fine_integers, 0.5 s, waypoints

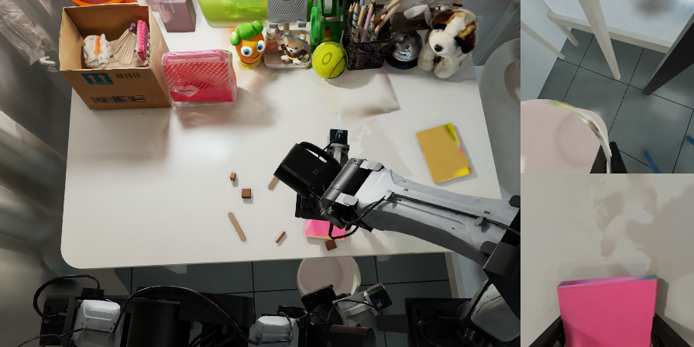R 206 -79 18, 23 1 -97, -9 -99 -4, 70. L 43 -117 -80, 42 -46 -78, -87 -46 -19, 4. Camera -2 -1 851, 30 5 -95, 1 -100 -5
20620,-7887,1822,-30917,1515,-3669,7040,4303,-11680,-8046,23662,-15331,9495,444

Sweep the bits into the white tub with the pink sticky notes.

16120,-7936,1322,-31015,572,-3712,6388,4303,-11680,-8246,23589,-15265,9458,0
